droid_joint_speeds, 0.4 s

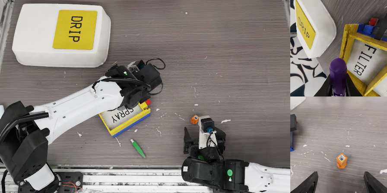R joints 81 57 11 -17 55 59, 158 -165 54, 86 12 -50, 14 -99 0, 78. L joints -51 104 79 -67 -43 -5, 290 124 123, 50 45 -74, -54 -50 -68, 23. Camera -8 -7 851, 33 1 -94, 0 -100 -2

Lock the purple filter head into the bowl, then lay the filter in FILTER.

[0.01, 0.01, 0.01, -0.01, 0.01, 0.02, 0.16, 0.00, -0.01, 0.00, 0.01, 0.01, 0.01, 1.00]
